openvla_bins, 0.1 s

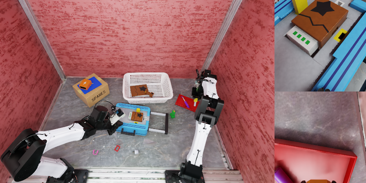R 425 50 1031, 7 51 86, 96 20 -19, 23. L -98 192 852, 67 13 73, 48 68 -56, 0. Camera 882, 1 -64 -77

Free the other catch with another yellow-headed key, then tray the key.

128 131 131 127 128 129 36 128 128 128 127 128 128 0
